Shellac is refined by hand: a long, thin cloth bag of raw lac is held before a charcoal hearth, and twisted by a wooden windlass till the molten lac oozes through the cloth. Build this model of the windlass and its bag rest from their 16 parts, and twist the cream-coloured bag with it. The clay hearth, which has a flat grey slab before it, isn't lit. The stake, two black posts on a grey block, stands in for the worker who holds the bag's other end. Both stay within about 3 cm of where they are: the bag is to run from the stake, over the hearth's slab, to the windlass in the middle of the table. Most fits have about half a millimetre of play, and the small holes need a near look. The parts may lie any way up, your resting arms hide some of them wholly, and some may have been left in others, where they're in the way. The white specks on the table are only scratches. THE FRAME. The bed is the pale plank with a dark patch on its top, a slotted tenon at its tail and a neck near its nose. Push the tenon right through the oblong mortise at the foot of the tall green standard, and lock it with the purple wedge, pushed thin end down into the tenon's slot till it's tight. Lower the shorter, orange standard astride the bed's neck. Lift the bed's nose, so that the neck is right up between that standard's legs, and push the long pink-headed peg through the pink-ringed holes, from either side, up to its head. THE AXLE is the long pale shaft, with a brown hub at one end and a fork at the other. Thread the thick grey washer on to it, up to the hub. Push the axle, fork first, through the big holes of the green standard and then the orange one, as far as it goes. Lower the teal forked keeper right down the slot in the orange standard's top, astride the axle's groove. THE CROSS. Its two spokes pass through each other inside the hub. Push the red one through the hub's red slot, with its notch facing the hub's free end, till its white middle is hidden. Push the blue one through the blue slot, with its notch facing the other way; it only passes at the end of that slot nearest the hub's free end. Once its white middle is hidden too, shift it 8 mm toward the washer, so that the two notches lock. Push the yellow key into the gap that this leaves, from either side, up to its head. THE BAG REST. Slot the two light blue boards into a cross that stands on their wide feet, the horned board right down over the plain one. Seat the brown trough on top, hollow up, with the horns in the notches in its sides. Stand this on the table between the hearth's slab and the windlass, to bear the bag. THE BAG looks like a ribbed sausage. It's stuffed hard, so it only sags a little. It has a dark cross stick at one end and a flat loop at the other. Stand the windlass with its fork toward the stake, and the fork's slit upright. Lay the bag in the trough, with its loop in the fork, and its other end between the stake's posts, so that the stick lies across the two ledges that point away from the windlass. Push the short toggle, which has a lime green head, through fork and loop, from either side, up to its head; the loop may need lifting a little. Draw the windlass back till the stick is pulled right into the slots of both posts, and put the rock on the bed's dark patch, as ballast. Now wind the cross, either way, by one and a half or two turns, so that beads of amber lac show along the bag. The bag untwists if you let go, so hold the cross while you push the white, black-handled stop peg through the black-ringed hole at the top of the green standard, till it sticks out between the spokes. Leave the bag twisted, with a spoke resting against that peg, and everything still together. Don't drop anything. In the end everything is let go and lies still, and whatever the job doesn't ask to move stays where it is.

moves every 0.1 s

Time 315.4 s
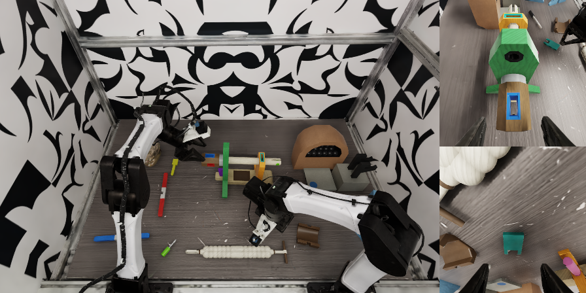C551 R545707337518596520424500565056 L486676383577564498497500400060

hold
hold
R502506502500501500500
R504512504
R506519506500502500500
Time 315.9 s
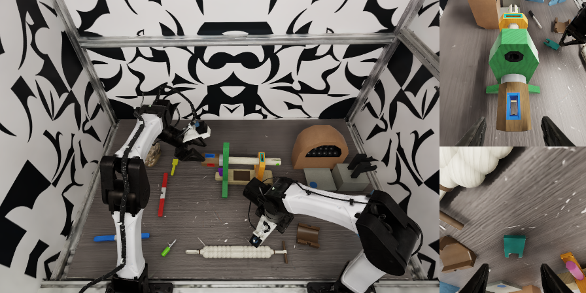C551 R546709337518596520424501565055 L486676383577564498497500400060

R506520508
R503518509
R501514509
R500511508
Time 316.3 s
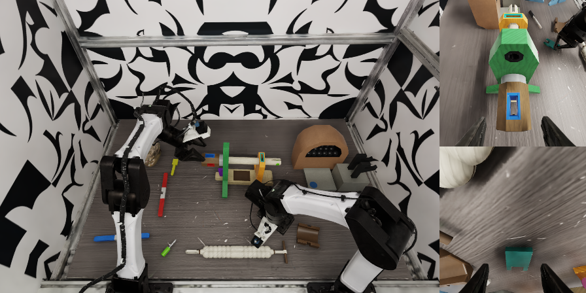C551 R548715338519596519425502566055 L486676383577564498497500400060

R500509507
R500508506
R500508505
R501508505
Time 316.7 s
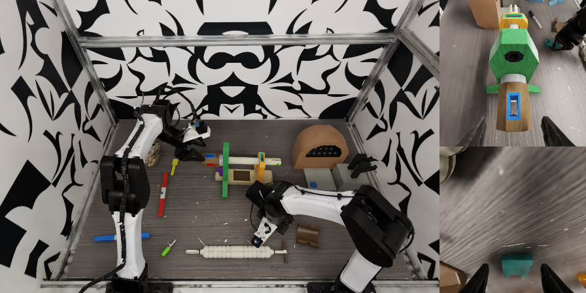C551 R548718339519596519424501565055 L486676383577564498497500400060

R501508504
R501505504
R500502503
R500501503
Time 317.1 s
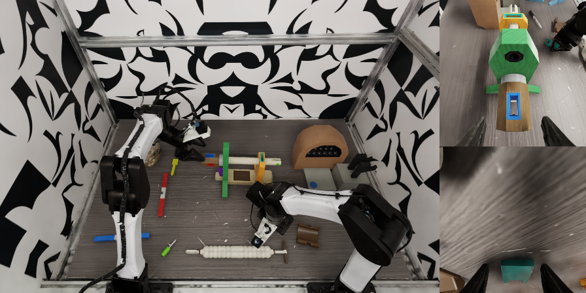C551 R548719339519596519424501565055 L486676383577564498497500400060

R500501503
R500501503
R500501503
R500501503
R500501503
R500501503
R500501503
R500501503
R500501503
R500501503
R500501503501501500462
R500501503501501500462
R501501501500501500480
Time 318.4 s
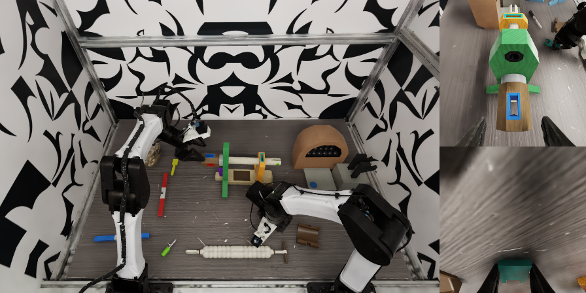C551 R548719340518596520424500565031 L486676383577564498497500400060

R502501500500501500488
R502501500500501500488
R502501500500501500488
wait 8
R501493499
R501485499
R501465500498502503490
R500446501497503506490
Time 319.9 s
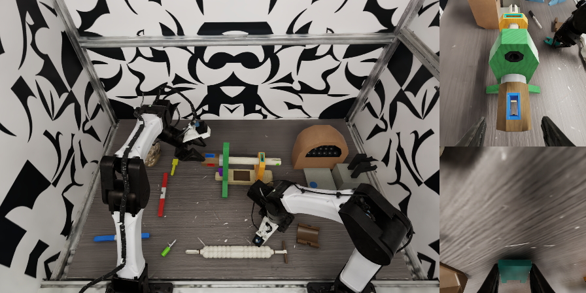C551 R550717340520596518426502567031 L486676383577564498497500400060

R496432506496505514490
R495429505494506520490
R498435499491506522490
R497439494488506523490
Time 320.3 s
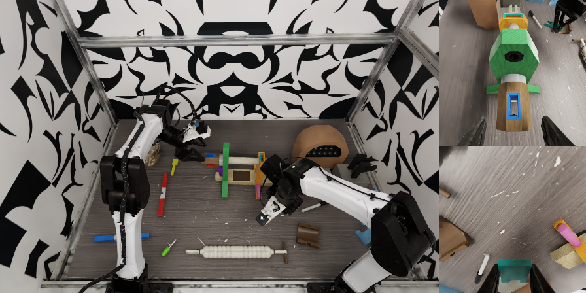C551 R551698346504599515435492575031 L486676383577564498497500400060

R494439492488505524490
R492436493488505525490
R492435492489505526490
R491434492489505527490
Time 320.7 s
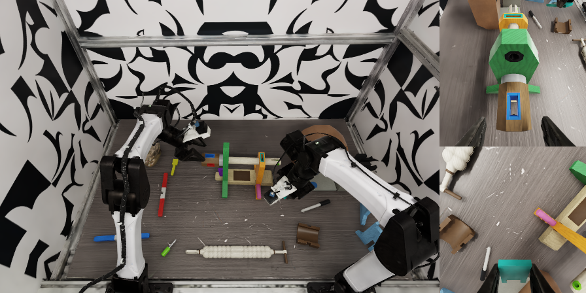C551 R552681349484598507446486583031 L486676383577564498497500400060

R490439492489504527490
R488444494488504528490
R485454498487504528490
R482462501487505528490
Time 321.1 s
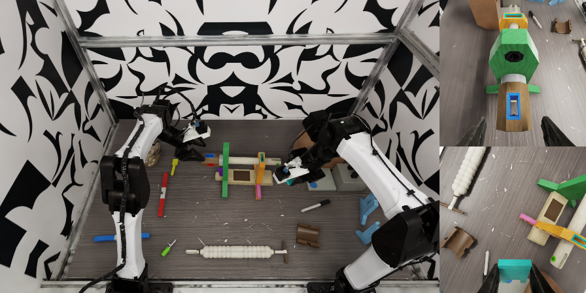C551 R553667353461592501459482589031 L486676383577564498497500400060

R480466505488505528490
R478467508489506529490
R477470514490507529490
R476473517491508530490
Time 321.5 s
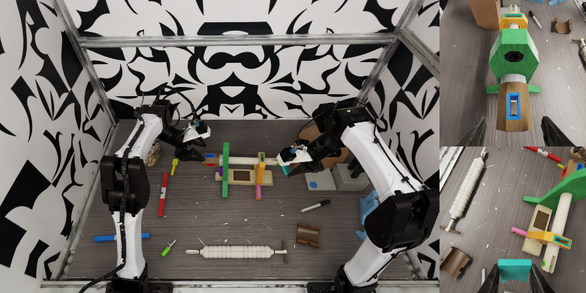C551 R551663359441581496471484594031 L486676383577564498497500400060

R475477521491508530490
R474478525492509530490
R473479530493509530490
R473479533493509531490
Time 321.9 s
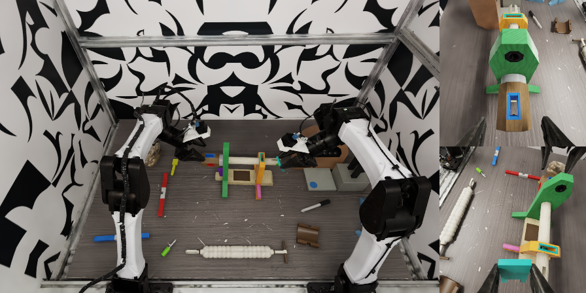C551 R547663367424565496485489598031 L486676383577564498497500400060

R474480533494509531490
R475481534493509531490
R480482522495506524490
R482482522496505522490
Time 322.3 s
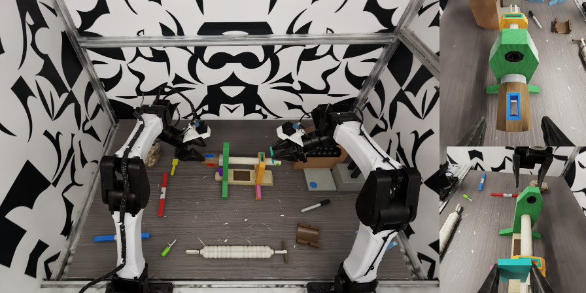C551 R542664376412547500497494600031 L486676383577564498497500400060

R484483520497505521490
R485485520496505521490
R487484515498503517490
R489483510501500513490
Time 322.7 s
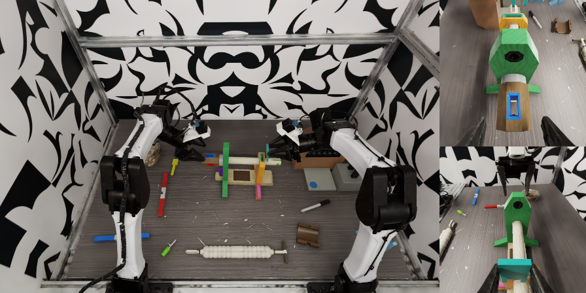C551 R540666381407536505506501600031 L486676383577564498497500400060

R491484506503499510490
R492489502502498508490
R493493499502497507490
R493493499502497507490
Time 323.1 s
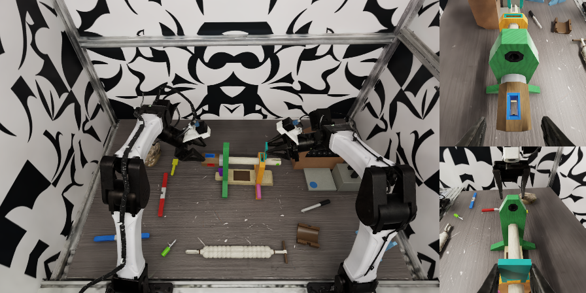C551 R540667383406533506507500600031 L486676383577564498497500400060

R493495499502497507490
R493495499502497506490
R494492499502497506490
R494489498502497505490
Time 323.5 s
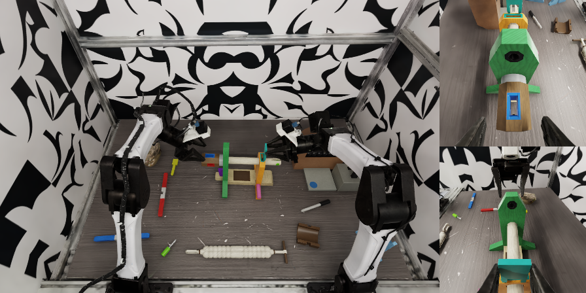C551 R539669383405532507507501600031 L486676383577564498497500400060

R494488497502497505490
R494488497501497505490
R494487497501497505490
R494487496501497505490
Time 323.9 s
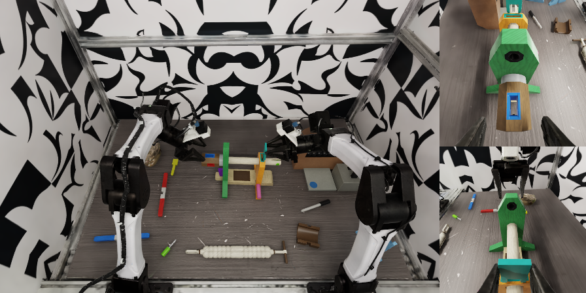C551 R539669383405530506507501600031 L486676383577564498497500400060

R495489496502497504490
R496491497502497503490
R497493498
R498494499
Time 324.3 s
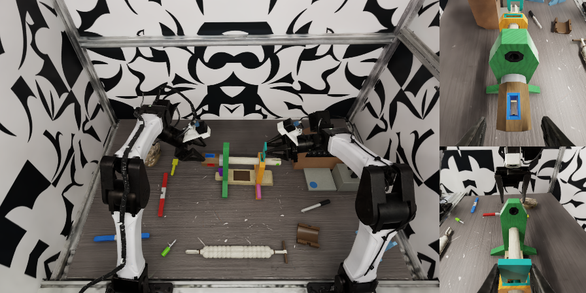C551 R539667383404527505505501600031 L486676383577564498497500400060

R499496500
R499496500
R499497500
R499498500
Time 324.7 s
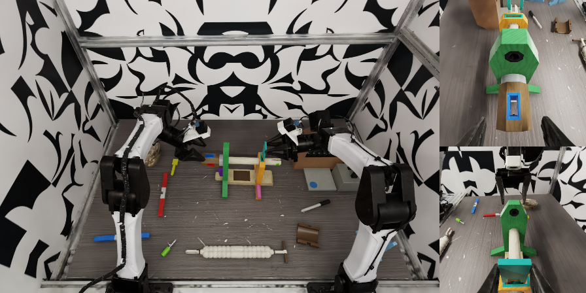C551 R538666383404527505505500600031 L486676383577564498497500400060

hold
hold
hold
hold
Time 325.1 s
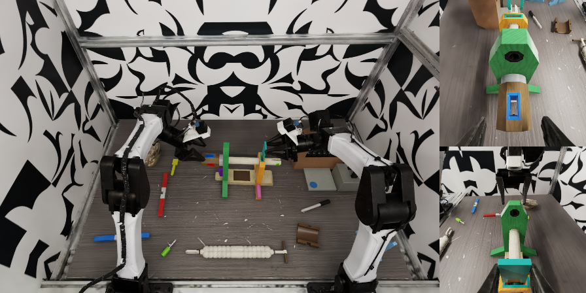C551 R538666383404527504505500600031 L486676383577564498497500400060

hold
R500500502501500501490
R499501504501500503490
R499501504501500503490
R499502503
R500505500
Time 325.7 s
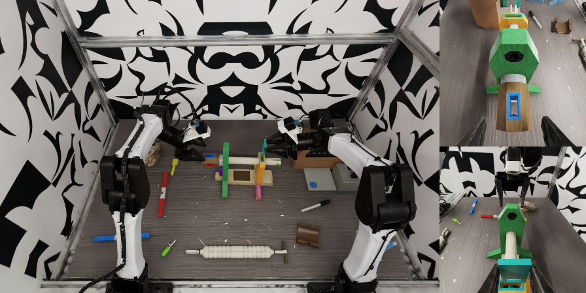C551 R538665384403525505504496600031 L486676383577564498497500400060

R500506499497500501490
R500507499497500501490
R500507499497500501490
R500507499497500501490
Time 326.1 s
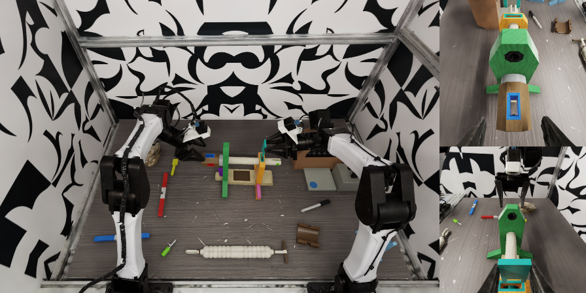C551 R538665384403524505504496600031 L486676383577564498497500400060

R500506499
R501504500
R501503500
R501502501
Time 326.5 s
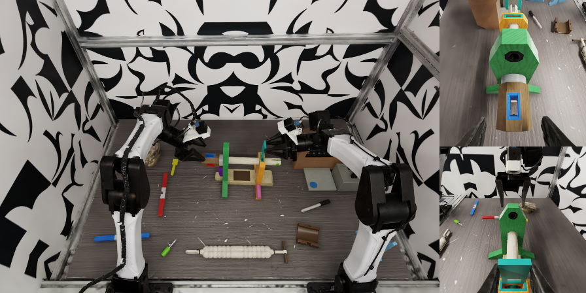C551 R538666384403524505504498600031 L486676383577564498497500400060

R500502501
R500502501
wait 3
R501502500499500499490
R501504501
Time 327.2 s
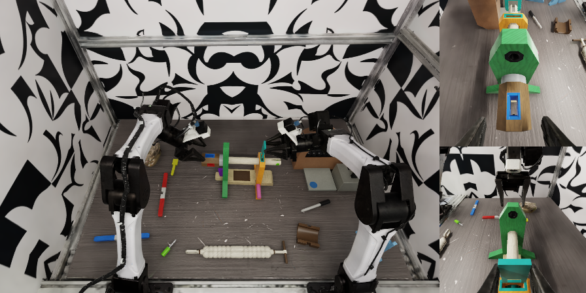C551 R538667384403524504504499600031 L486676383577564498497500400060

R500504501
R500502501
R500500500
R500500500
R500501500
hold
R500502501
R500503501
R500503501
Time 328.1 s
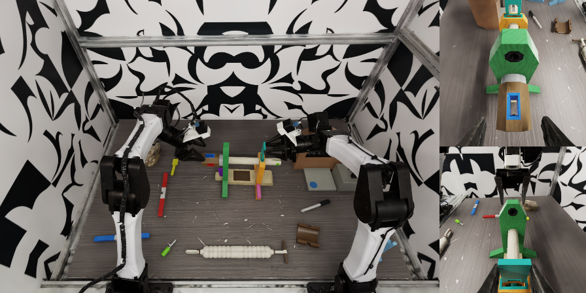C551 R538668384403524504504501600031 L486676383577564498497500400060

R500504500
R500504500
R500504500
R500504501
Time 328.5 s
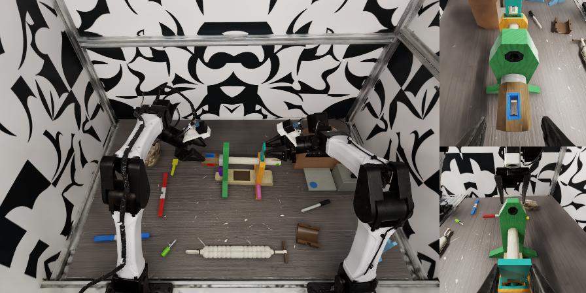C551 R538669384403524504504501600031 L486676383577564498497500400060

R500505501
R500507500
R500509500
R499509500501499499490
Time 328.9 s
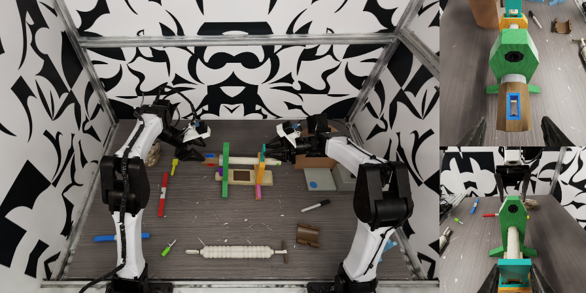C551 R538671384403524504504501600031 L486676383577564498497500400060

R497509500
R497507500
R498503499
R498502499
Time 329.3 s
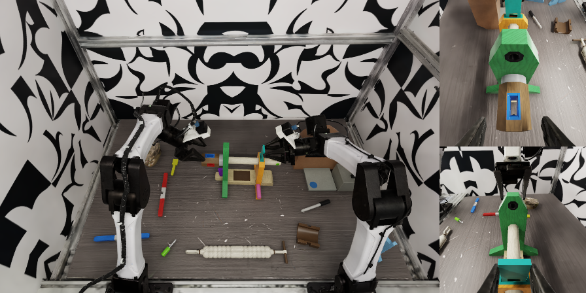C551 R538672384403524503504501600031 L486676383577564498497500400060

R498502499
R498501499
R498501499
hold
hold
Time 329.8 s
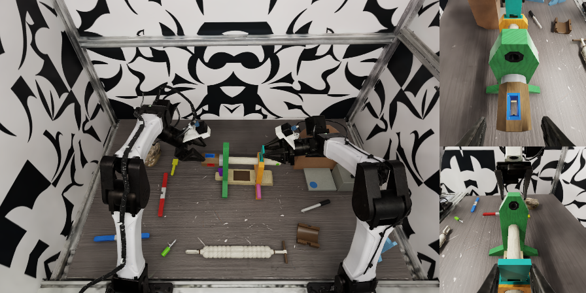C551 R537672384403524503503500600031 L486676383577564498497500400060

hold
hold
hold
R500501501
R500502501499500498490
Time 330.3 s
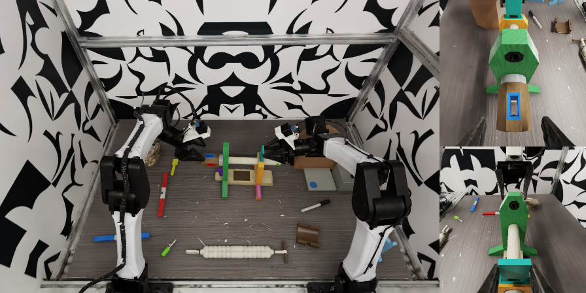C551 R537673384403525503503499600031 L486676383577564498497500400060

R499507501499501497490
R499510502498501496490
R499509502498501497490
R500510502498501497490
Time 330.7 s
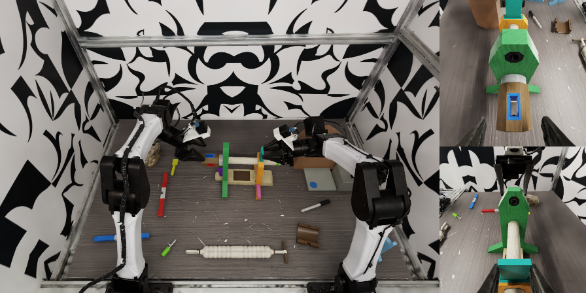C551 R537674384404527504504499600031 L486676383577564498497500400060

R500511502
R500513502
R500515502
R500517502
R500517502498501498490
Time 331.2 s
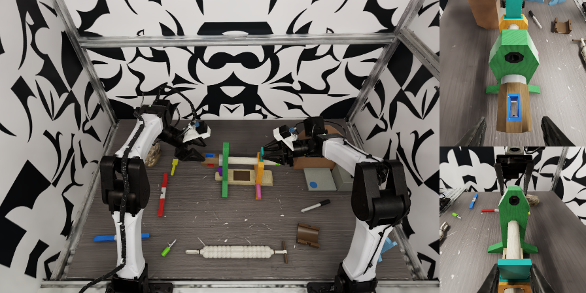C551 R537675383404527504503499600031 L486676383577564498497500400060

R500517502497501498490
R500517502497501497490
R500517502497501497490
R500517502497501497490
R500517502497501497490
R500517502497501497490
R500517502497501497490
R500517502497501497490
R500517502497501497490
R500517502497501497490
R500517502497501497490
R500517502497501497490
R500513502497501497490
R500510502497501496490
R499505502497501495490
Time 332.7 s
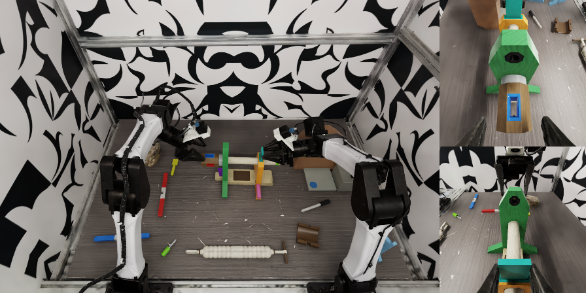C551 R537675384404527503503498600031 L486676383577564498497500400060

R499500502497501494490
R499500501498501495490
R499499501498501496490
hold
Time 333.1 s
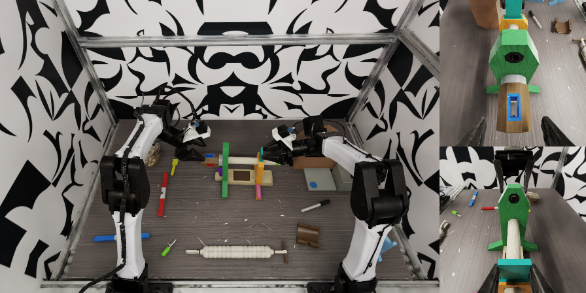C551 R537675384405530503503499600031 L486676383577564498497500400060

R500498501
hold
R500498501
R500499501
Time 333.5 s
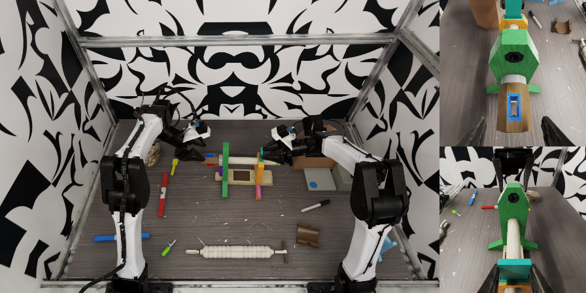C551 R536675384405532503504500600031 L486676383577564498497500400060

R500500501
R500503501
R500505501
R501508502
R502511502
R503513502
R504515503
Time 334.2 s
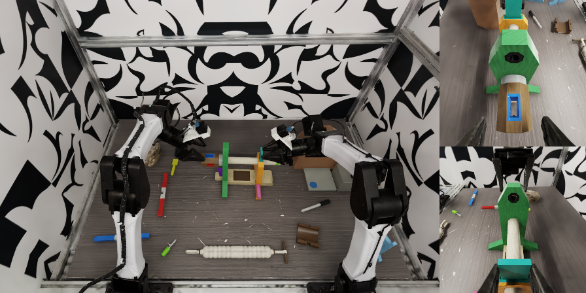C551 R536675384405531503503500600031 L486676383577564498497500400060

R504515502
R503514502
R503514502
R503514502
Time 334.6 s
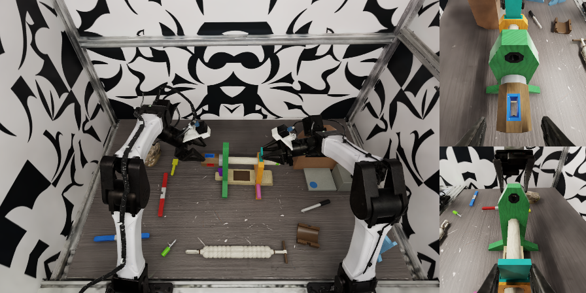C551 R537675384405530503503500600031 L486676383577564498497500400060

R503514502
R503514502
R502513502499502498490
R502513502499502497490
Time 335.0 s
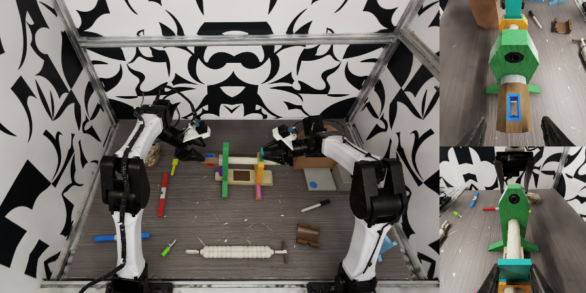C551 R537675384404529502502500600031 L486676383577564498497500400060

R502513502499502497490
R502513502499502497490
R502513502499502497490
R502513502499502496490
R502513502499502496490
R502513502499502496490
R502513502499502496490
R502513502499502496490
R502510502499502497490
R501508501499502498490
R499504500500501499490
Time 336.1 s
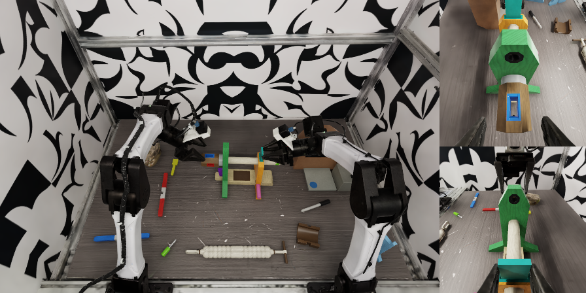C551 R537675384404528502502500600031 L486676383577564498497500400060

R497500499
R497500499
R498498499
R499491499
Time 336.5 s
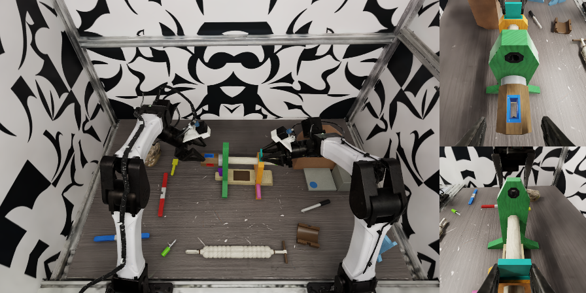C551 R536678384405531503503500600031 L486676383577564498497500400060

R499491499
R499491499
R499491499
R499492499
R499493499
R499495499
